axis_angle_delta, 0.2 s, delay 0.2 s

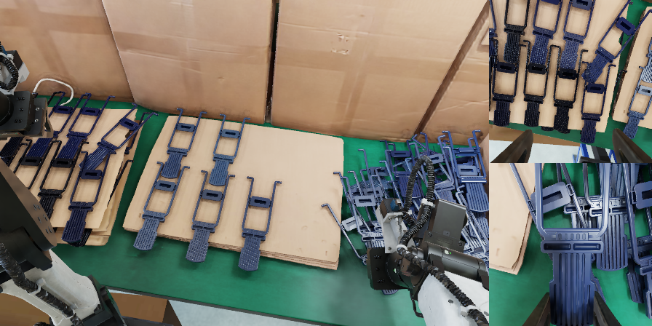R 194 -239 57, 41 10 -91, 22 -98 -1, 37. L 261 422 230, 32 7 -94, 23 -97 1, 76. Camera -111 -32 728, 59 10 -80, 16 -99 0

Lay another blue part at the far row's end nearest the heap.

right position: -0.3 0.5 3.8; rotation: 0.53 0.53 0.66 1.6; gripper: 2.6
left gripper: 7.6
